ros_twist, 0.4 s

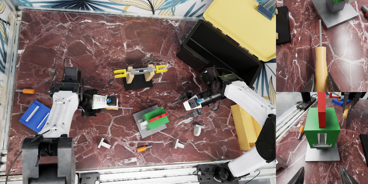R 264 -106 94, -31 82 -48, 94 34 -1, 59. L 289 188 54, -5 -65 -76, -100 7 0, 21. Camera 153 197 857, 23 -18 -96, -4 -98 17

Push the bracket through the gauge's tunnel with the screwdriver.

right_twist: {linear: {x: 0.000, y: 0.000, z: 0.000}, angular: {x: 0.00, y: 0.00, z: 0.00}}
right_gripper: {position: 0.060}
left_twist: {linear: {x: -0.230, y: 0.048, z: 0.043}, angular: {x: 0.00, y: 0.03, z: 0.72}}
left_gripper: {position: 0.000}
